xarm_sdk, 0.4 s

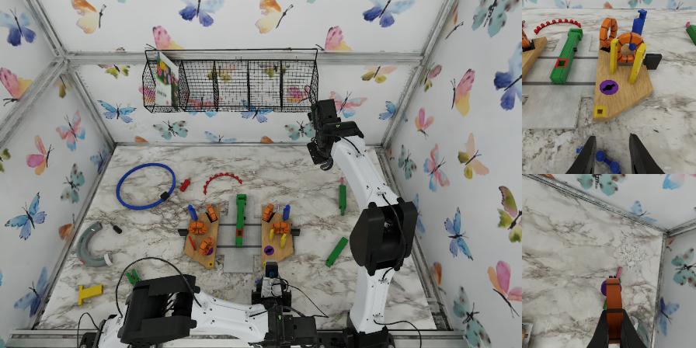R 491 -262 234, 56 -21 -80, 18 -91 36, 12. L 163 -88 69, 89 -2 -45, -1 -100 1, 32. Camera -122 -60 883, 63 0 -78, 0 -100 0
right.set_servo_cartesian([491.0, -261.9, 233.7, 155.6, -28.2, 23.4])
right.set_gripper_position(106)
left.set_servo_cartesian([162.5, -87.9, 68.8, 178.5, -63.5, 0.7])
left.set_gripper_position(292)

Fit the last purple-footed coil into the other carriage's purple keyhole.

right.set_servo_cartesian([465.4, -235.6, 262.7, 156.4, -27.0, 32.1])
right.set_gripper_position(0)
left.set_servo_cartesian([164.6, -89.8, 70.1, 179.2, -66.2, 0.4])
left.set_gripper_position(297)
